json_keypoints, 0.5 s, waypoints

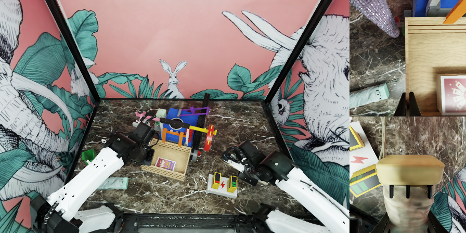R 182 -245 180, 42 -16 -89, 77 -46 45, 41. L 227 180 185, 34 -8 -94, -26 -96 -1, 3. Camera -122 55 888, 63 0 -77, 0 -100 1
{"right": {"points": [131.0, -225.2, 286.9, 158.6, -231.0, 166.4, 205.3, -258.7, 193.8]}, "left": {"points": [186.2, 189.7, 297.1, 224.3, 168.6, 184.7, 230.4, 191.2, 184.9]}}

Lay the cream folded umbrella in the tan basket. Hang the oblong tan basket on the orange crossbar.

{"right": {"points": [130.9, -225.0, 286.9, 174.3, -240.3, 175.6, 189.6, -249.4, 184.6]}, "left": {"points": [203.6, 183.5, 286.6, 244.4, 160.7, 175.6, 249.8, 180.0, 175.4]}}
